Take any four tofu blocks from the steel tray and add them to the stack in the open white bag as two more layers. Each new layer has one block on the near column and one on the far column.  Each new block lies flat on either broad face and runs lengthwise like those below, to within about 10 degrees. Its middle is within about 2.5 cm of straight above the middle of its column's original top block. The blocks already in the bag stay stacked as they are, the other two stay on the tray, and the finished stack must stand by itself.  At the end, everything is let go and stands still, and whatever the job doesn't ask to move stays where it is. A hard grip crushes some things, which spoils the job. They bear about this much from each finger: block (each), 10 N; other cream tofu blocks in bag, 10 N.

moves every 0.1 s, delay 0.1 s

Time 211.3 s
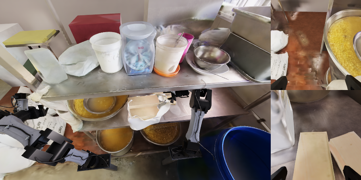C550 R561692394411544510512500599091 L353635338493555583600498510092

R505517498499499493500
R505517499499499493500
R505518499499499493500
R505519498499499493500
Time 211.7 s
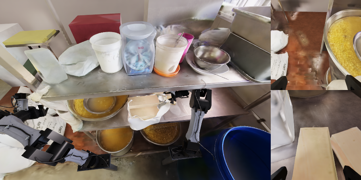C550 R561695394413549510511500599091 L353635338493555583600498510092

R505518498499499494500
R505517499499500494500
R505516500499500494500
R504515499499500494500
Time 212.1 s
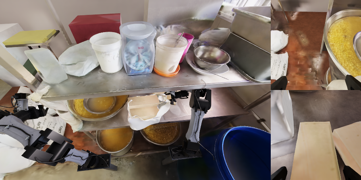C550 R562698393415551509511500599091 L353635338493555583600498510092

R504514500499499495500
R503512500499499495500
R503509500499499496500
R502506501500499496500
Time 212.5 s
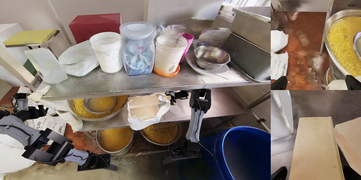C550 R563700393416553509511501599091 L353635338493555583600498510092

R502505501500500497500
R502505501
R502505501
R501504500
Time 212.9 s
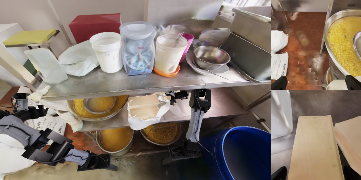C550 R563701393416554509511500599091 L353635338493555583600498510092

R501503499
R500502499
hold
hold
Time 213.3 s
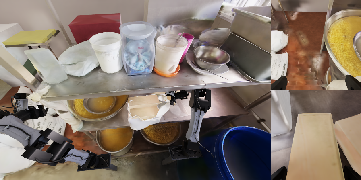C550 R563702393417555509511500599091 L353635338493555583600498510092

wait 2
R499500500500500500495
R500500500500500500495
R500500499499500500495
R500500498499500500495
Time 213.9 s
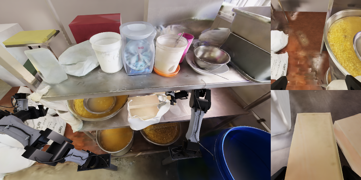C550 R564702393417556510511499599087 L353635338493555583600498510092

R499500498498500500495
R499500497498500501495
R499500497498500501495
R499500497498500501495
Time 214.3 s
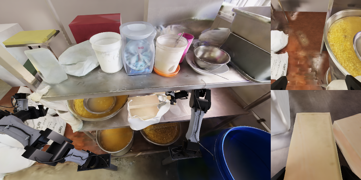C550 R564702394417556510511498599081 L353635338493555583600498510092

R499500497497500500495
R500500497497500500495
R500500498497500500495
R500500498497500500495
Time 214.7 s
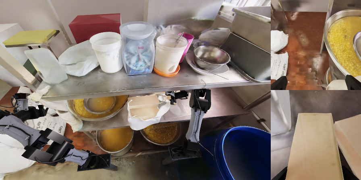C550 R563702393417555509510498599077 L353635338493555583600498510092

R500500498497501500495
R501501499498501500495
R500501499498501500495
R500501499498501500508
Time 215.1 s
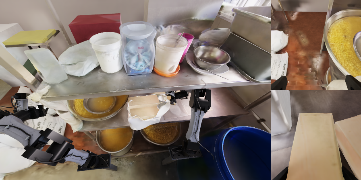C550 R563702393417555509510498599076 L353635338493555583600498510092

hold
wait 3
R500500499
R500499499
hold
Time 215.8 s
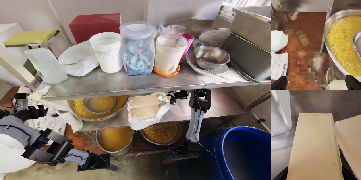C550 R563702393417555509510499599076 L353635338493555583600498510092

hold
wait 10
R500497499
R500495499
R500491499499499501500
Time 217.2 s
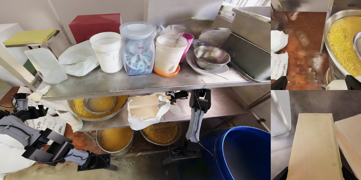C550 R563701393417555509511500599076 L353635338493555583600498510092

R500487499500499502500
R499482499501499504500
R499478500503498506500
R499473501505498509500
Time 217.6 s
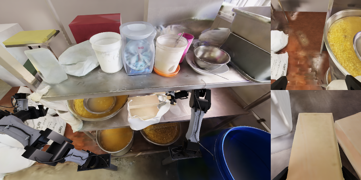C550 R564701392418556507513506599076 L353635338493555583600498510092

R498468503508498512500
R497465508512498513500
R496463512515498515500
R495464515517498514500
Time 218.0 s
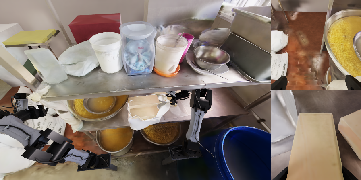C550 R565700389417555503514516598076 L353635338493555583600498510092

R495464517520498513500
R494465518520498513500
R494465519521498512500
R494465520521498512500
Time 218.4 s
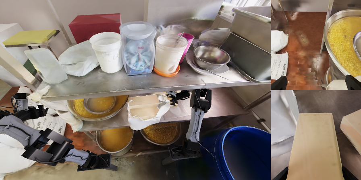C550 R565700388416555501513517598076 L353635338493555583600498510092

R494465520521499512500
R494466519520499512500
R493470516518499512500
R493473514516500512500
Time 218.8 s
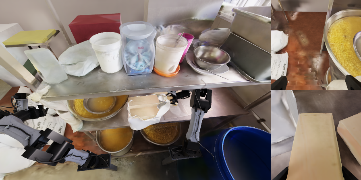C550 R565697390415553504511510599076 L353635338493555583600498510092

R492477510512500511500
R493480508509501509500
R495484506507501507500
R496486505505501506500
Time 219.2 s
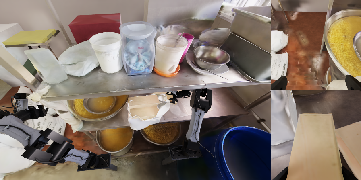C550 R564694392412547507510504599076 L353635338493555583600498510092

R497489504504501504500
R498492503502501502500
R499494502
R500496502
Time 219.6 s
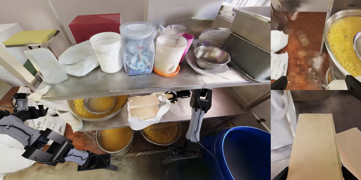C550 R563693393410544508510502599076 L353635338493555583600498510092

R500496501
R500497501
R500497501
R500497501
R500498501
hold
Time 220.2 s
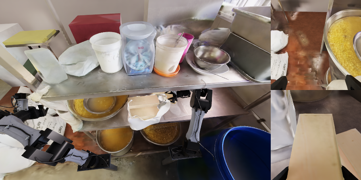C550 R563691393410544509511502599076 L353635338493555583600498510092

hold
R501502501
R501502501
R501502500
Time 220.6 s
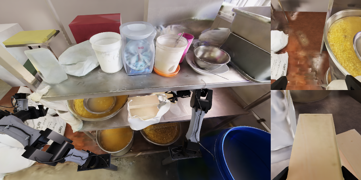C550 R563691393410544509511502599076 L353635338493555583600498510092

R500502500
hold
hold
hold
hold
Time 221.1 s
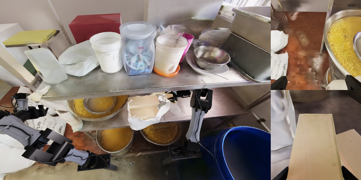C550 R563691393411544509511501599076 L353635338493555583600498510092

R505501498500501501500
R510500497500502502500
R519499495500505503500
R527497492501507505500
R535496487501510507500
R538494484502512509500
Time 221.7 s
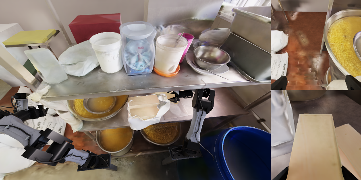C550 R570692393411543515517501599076 L353635338493555583600498510092

R530491484502510509500
R528489483503511509500
R528488481503512509500
R522489481502510509500
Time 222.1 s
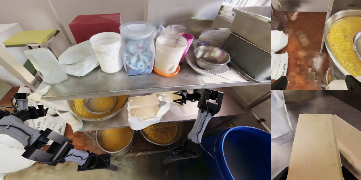C550 R584691389412538529532501595076 L353635338493555583600498510092

R524487479503512507500
R525485476502513506500
R519485476501512506500
R519480476502513505500
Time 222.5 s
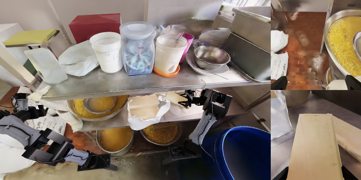C550 R593688383415535540543501590076 L353635338493555583600498510092

R517477474502514505500
R511472469501514505500
R509467469501515505500
R501464471501514505500
